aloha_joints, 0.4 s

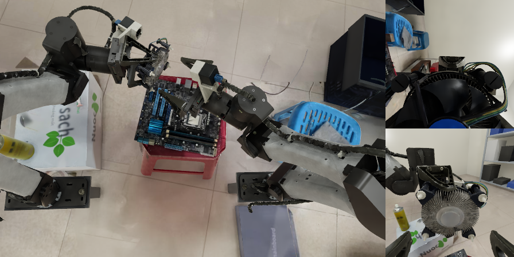R joints 43 75 20 54 -15 0, 246 -22 673, 53 85 -1, 85 -53 -1, 92. L joints -22 99 41 56 76 -90, 271 27 670, -13 -99 -1, 2 -1 100, 88. Camera -6 -1 1219, 23 -10 -97, -3 -99 10
[-0.376, 1.719, 0.712, 0.978, 1.321, -1.564, 0.94, 0.756, 1.301, 0.341, 0.949, -0.257, 0.002, 0.99]

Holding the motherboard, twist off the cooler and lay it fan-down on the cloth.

[-0.376, 1.719, 0.712, 0.978, 1.321, -1.564, 0.77, 0.770, 1.364, 0.385, 0.958, -0.238, 0.003, 1.00]
